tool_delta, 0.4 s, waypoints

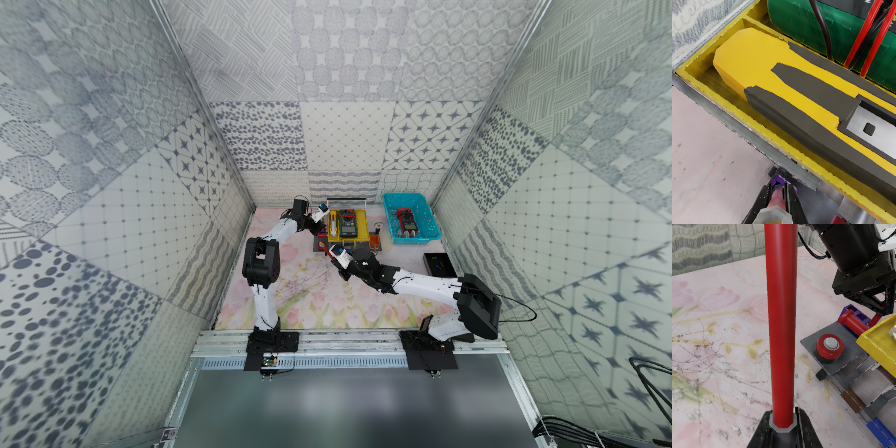R -6 709 379, -72 46 52, 55 -9 83, 14. L -67 762 613, 61 67 43, 58 0 -82, 10. Camera 887, 0 77 63, 100 0 0

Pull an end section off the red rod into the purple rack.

R501500500499499501486 L502501501500501500490
